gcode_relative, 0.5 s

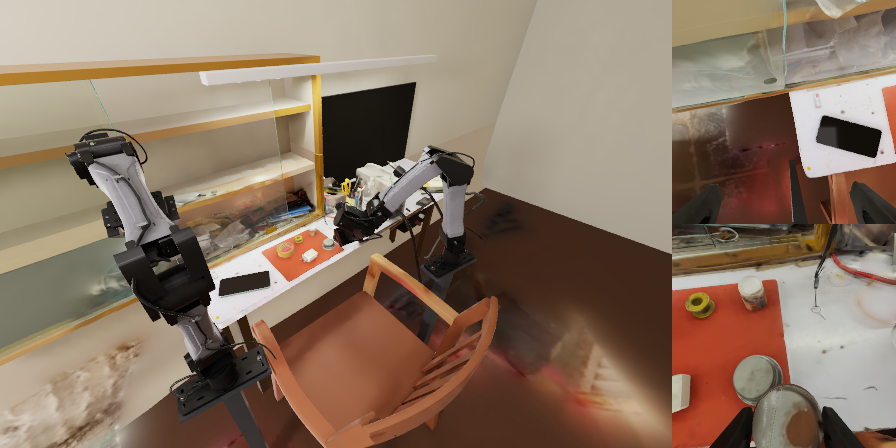R 271 -97 65, 75 4 -66, 4 -100 -1, 49. L 273 444 307, 48 0 -88, 0 -100 0, 90. Camera -402 326 689, 70 -42 -58, -51 -86 0

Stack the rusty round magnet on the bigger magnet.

T1 G91 G1 X0.5 Y0.2 Z0.4 A0.2 B0.0 C0.2 S38.3
T2 G91 G1 X0.0 Y0.0 Z0.0 A0.0 B0.0 C0.0 S90.4
